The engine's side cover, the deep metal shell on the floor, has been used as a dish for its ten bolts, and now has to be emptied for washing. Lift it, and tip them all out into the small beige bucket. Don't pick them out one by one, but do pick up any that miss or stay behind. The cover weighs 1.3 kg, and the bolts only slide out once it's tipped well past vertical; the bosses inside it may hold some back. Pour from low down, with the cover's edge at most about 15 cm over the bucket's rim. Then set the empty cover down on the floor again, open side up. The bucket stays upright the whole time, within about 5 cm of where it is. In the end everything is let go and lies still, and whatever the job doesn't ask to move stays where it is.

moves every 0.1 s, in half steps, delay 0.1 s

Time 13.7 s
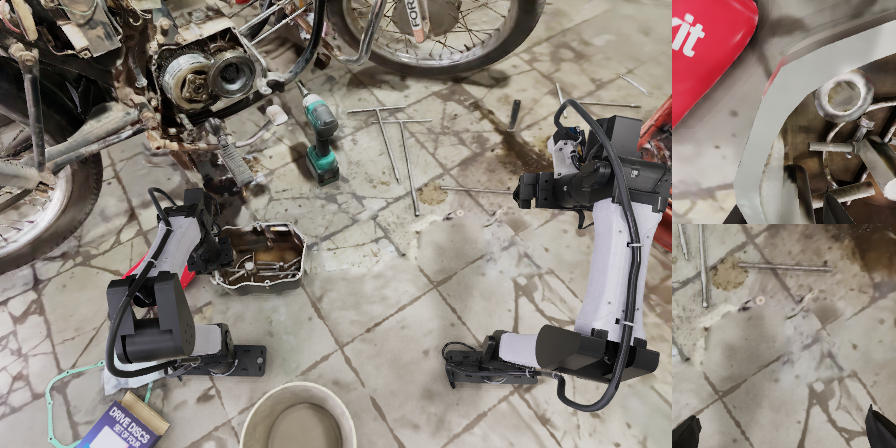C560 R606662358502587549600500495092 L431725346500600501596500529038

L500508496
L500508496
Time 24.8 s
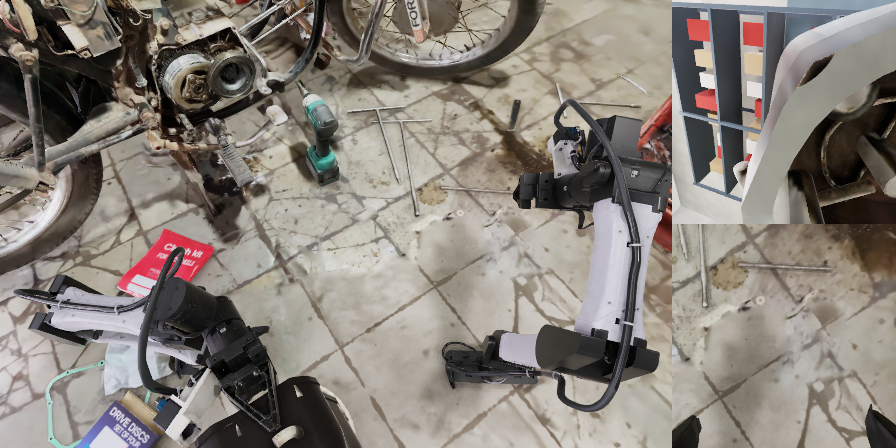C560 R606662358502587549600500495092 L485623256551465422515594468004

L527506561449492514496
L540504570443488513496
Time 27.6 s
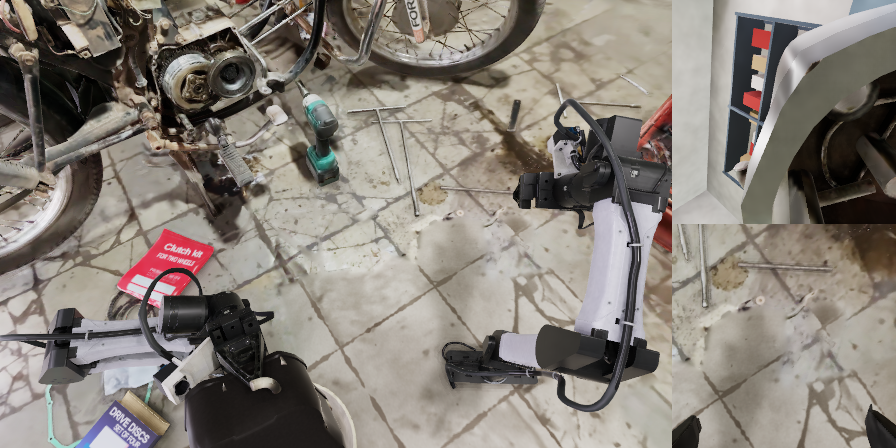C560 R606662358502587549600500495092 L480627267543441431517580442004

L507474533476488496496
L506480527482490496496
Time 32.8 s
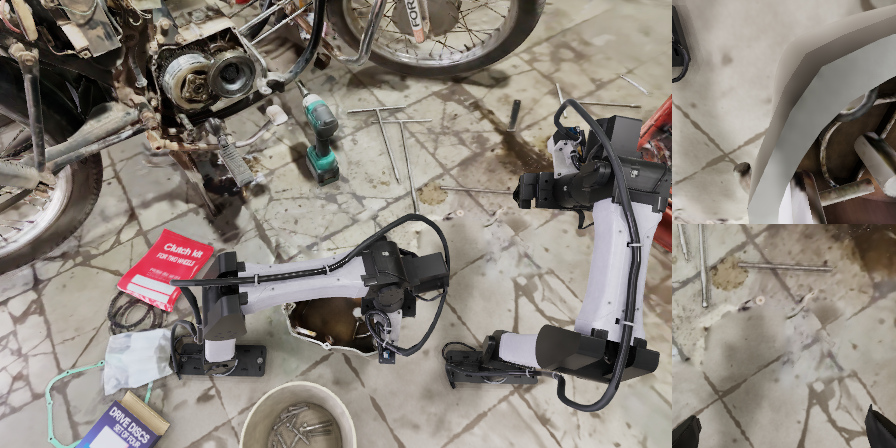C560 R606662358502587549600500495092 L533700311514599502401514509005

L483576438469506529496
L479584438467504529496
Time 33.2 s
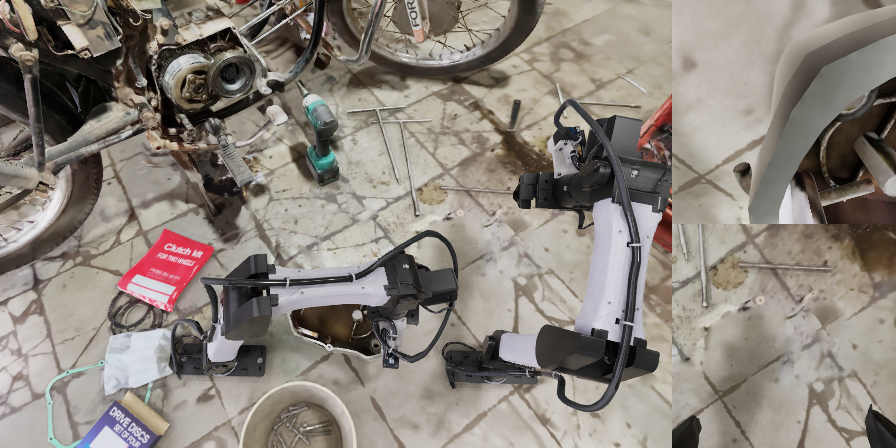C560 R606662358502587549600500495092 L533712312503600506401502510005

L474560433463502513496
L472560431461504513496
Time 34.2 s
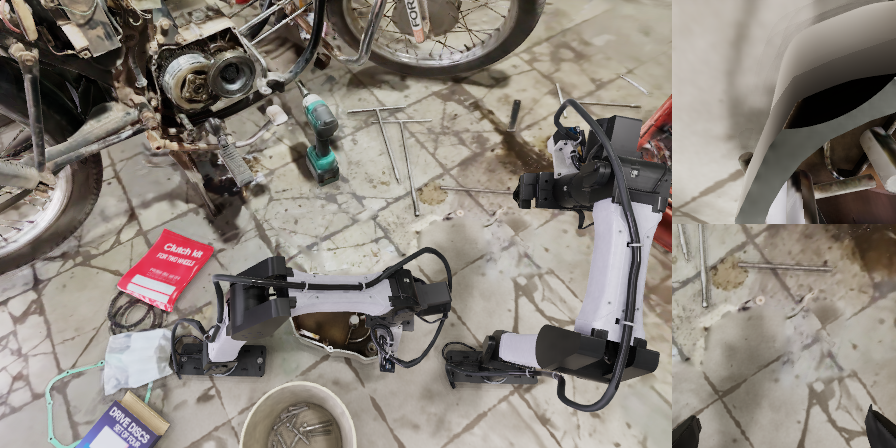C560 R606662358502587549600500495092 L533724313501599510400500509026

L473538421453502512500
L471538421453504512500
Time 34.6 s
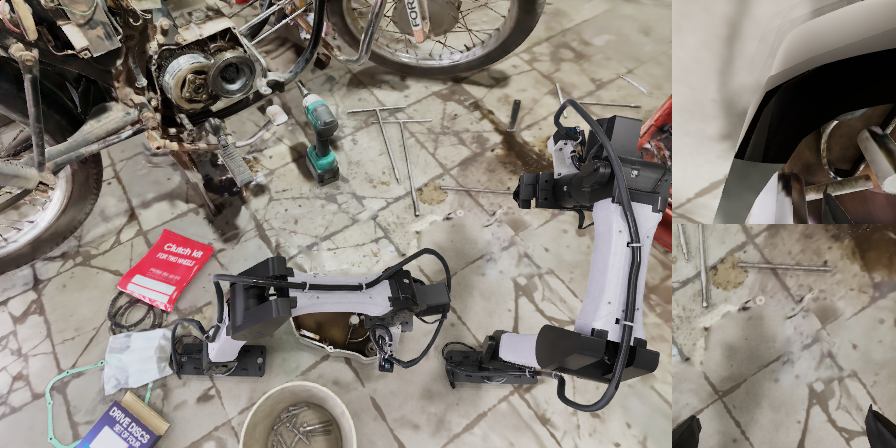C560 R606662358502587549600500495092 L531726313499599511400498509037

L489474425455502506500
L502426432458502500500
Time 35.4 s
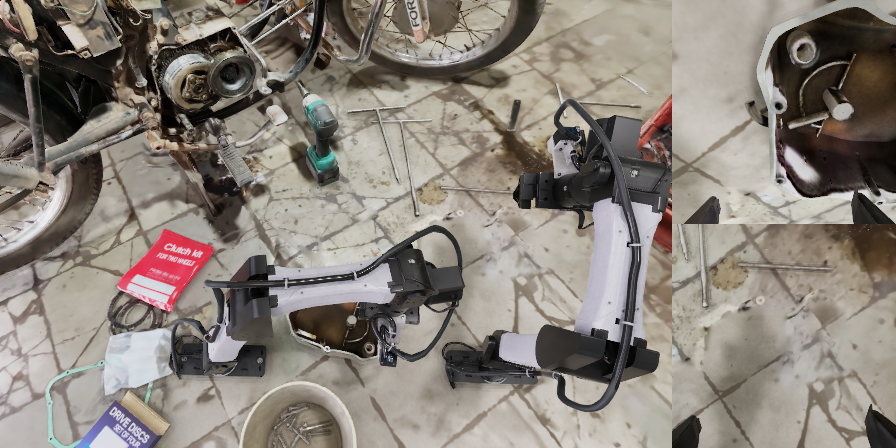C560 R606662358502587549600500495092 L530701313496599510401495510075

L517468461475500488500
L510488455473500492500
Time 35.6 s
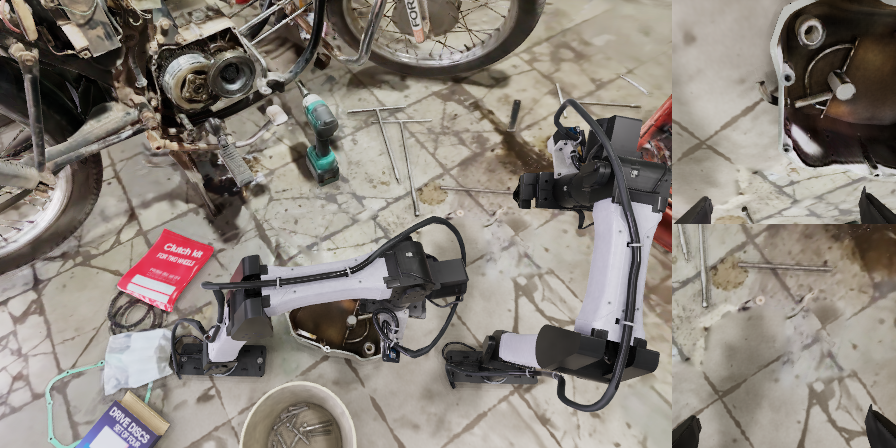C560 R606662358502587549600500495092 L531697314499599513401498510079

L510490453471500491500
L510492453468500493500
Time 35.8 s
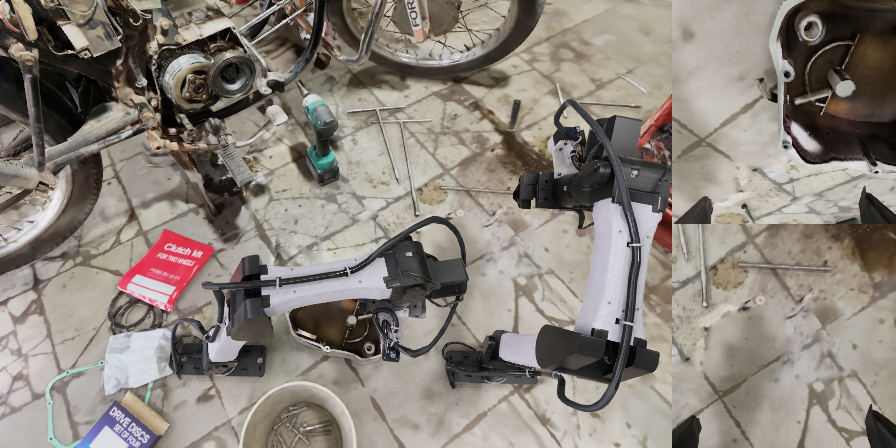C560 R606662358502587549600500495092 L531696314499599514401498510079

L508492451468500493500
L510492451468500493500
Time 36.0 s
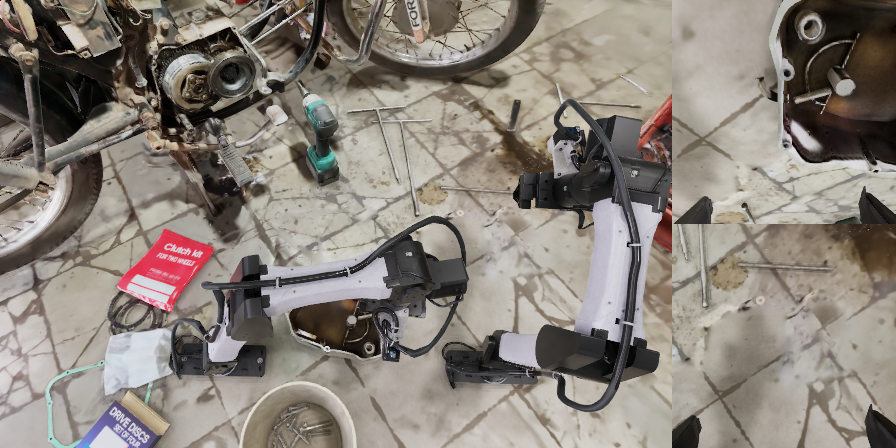C560 R606662358502587549600500495092 L531696314500599514400498510079

L508498455470500493500
L508500459472500496500
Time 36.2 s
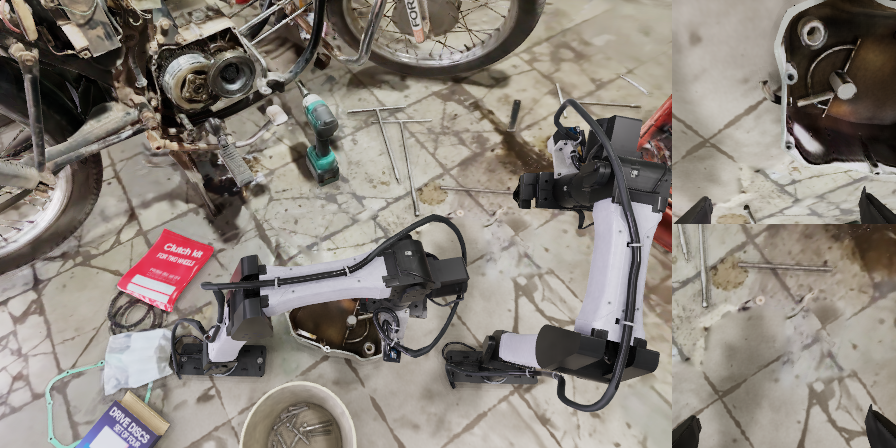C560 R606662358502587549600500495092 L531695313501599511400499510079

L505500464476500496500
L505500470480500496500
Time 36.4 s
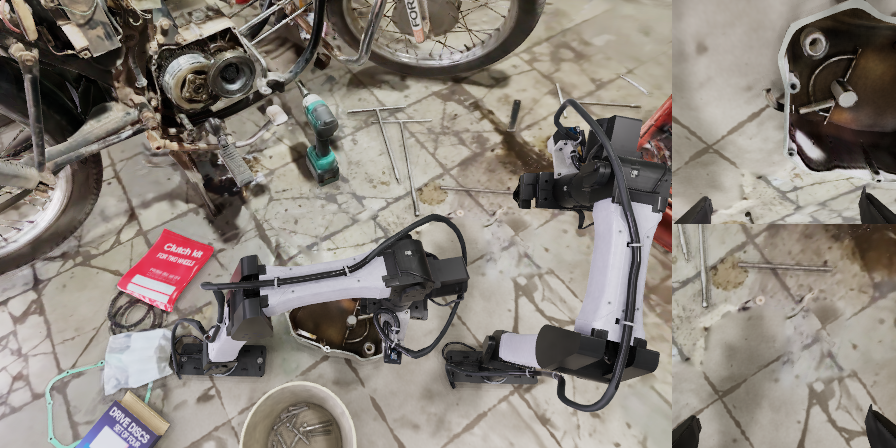C560 R606662358502587549600500495092 L532695312501600508400500510079

L502500478486500499500
L501500484490500499500
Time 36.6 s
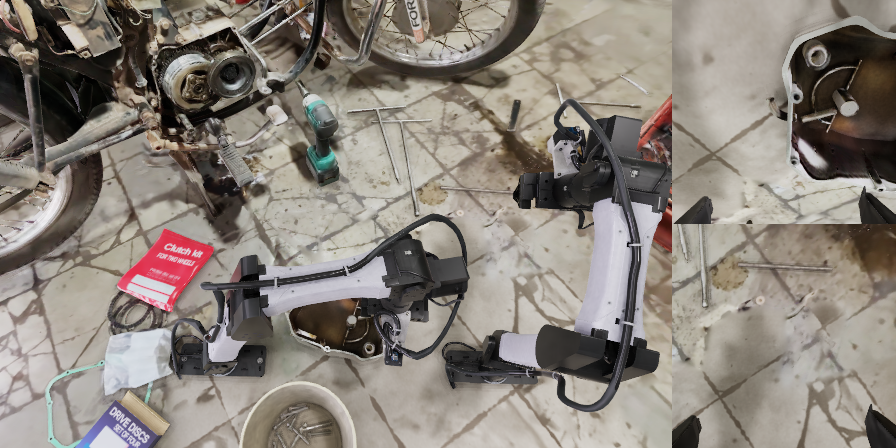C560 R606662358502587549600500495092 L532695310502600504401502510079

L501500492
hold
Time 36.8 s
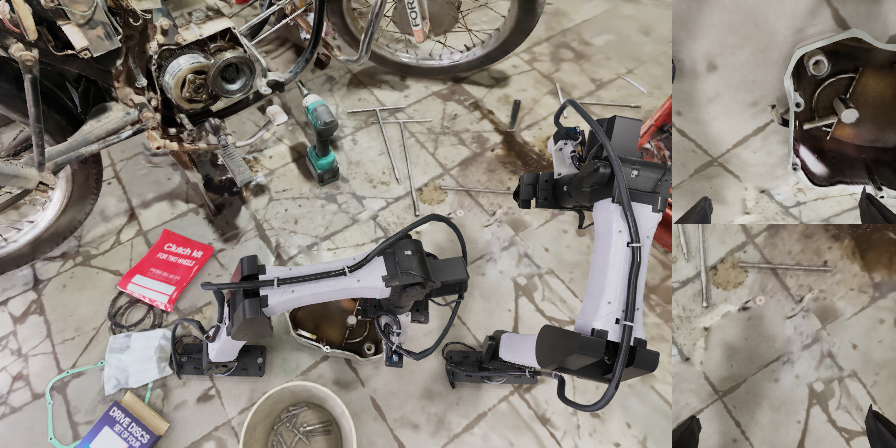C560 R606662358502587549600500495092 L532695309502600501401502510079

hold
hold
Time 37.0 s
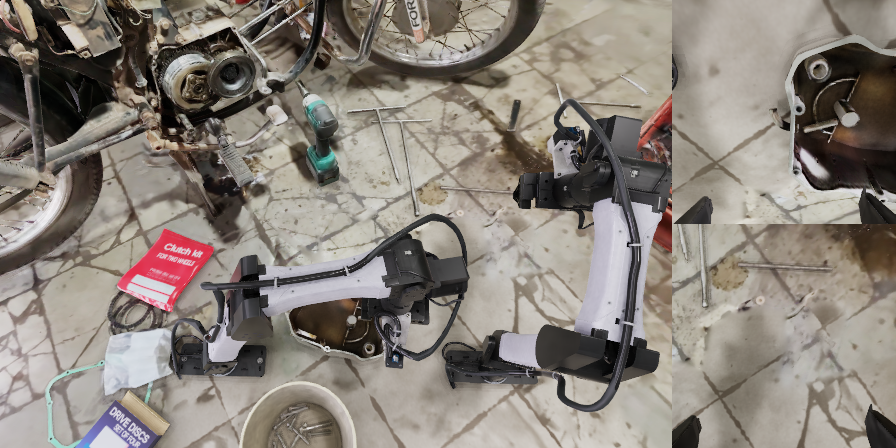C560 R606662358502587549600500495092 L532695308502600500401502510079

hold
hold
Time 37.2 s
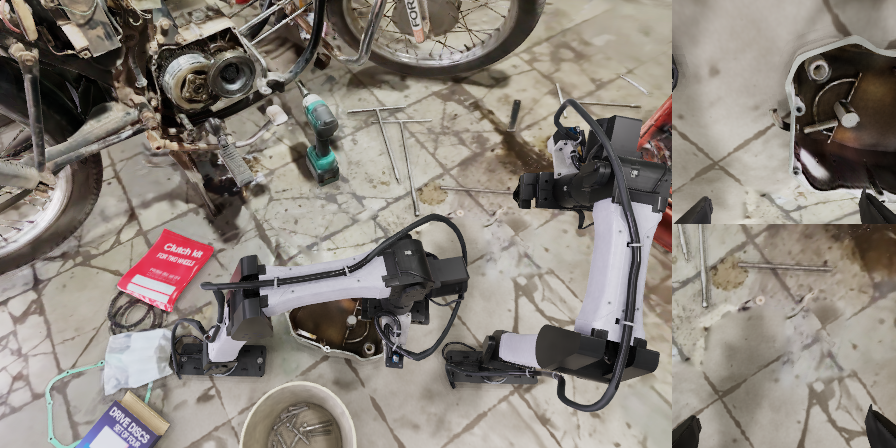C560 R606662358502587549600500495092 L532695308502600500401502510079

hold
hold
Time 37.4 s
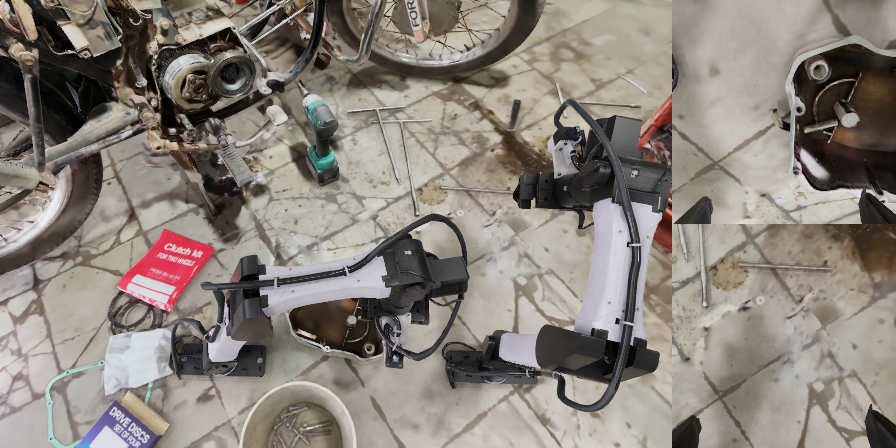C560 R606662358502587549600500495092 L532695308502600500401502510079

hold
hold
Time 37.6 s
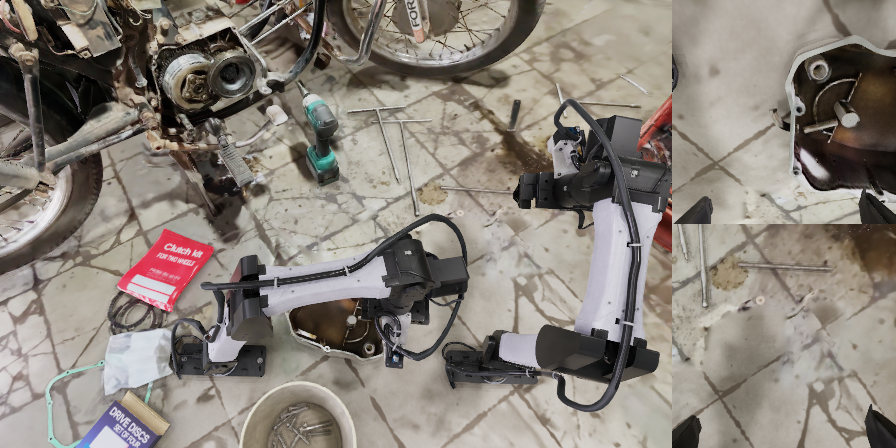C560 R606662358502587549600500495092 L532695308502600500401502510079

hold
hold
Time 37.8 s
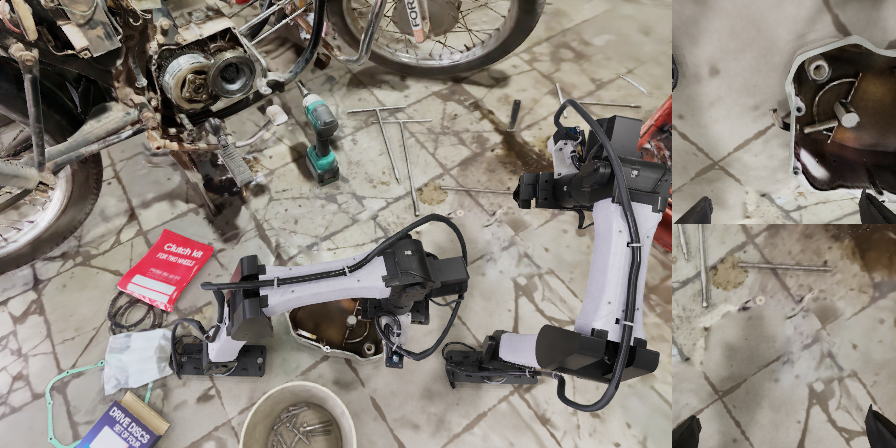C560 R606662358502587549600500495092 L532695308502600500401502510079

hold
hold
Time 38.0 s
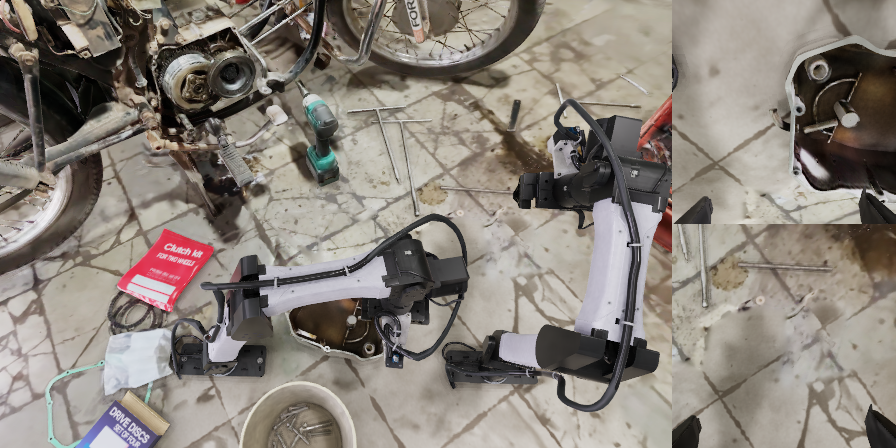C560 R606662358502587549600500495092 L532695308502600500401502510079

hold
hold
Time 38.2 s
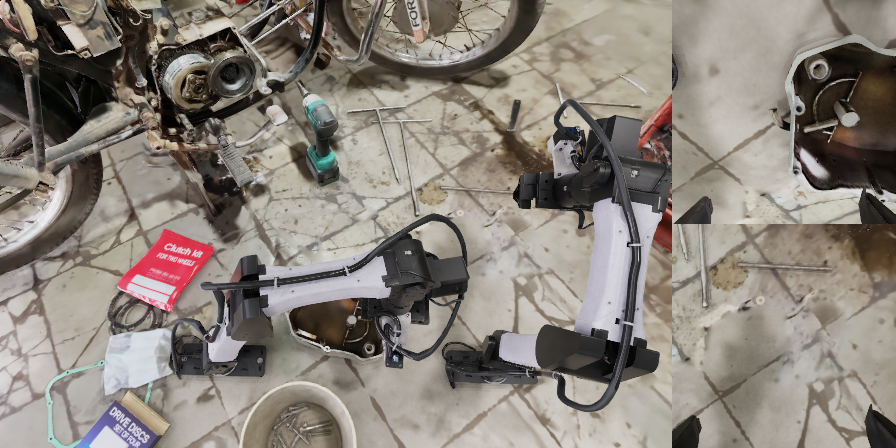C560 R606662358502587549600500495092 L532695308502600500401502510079

done
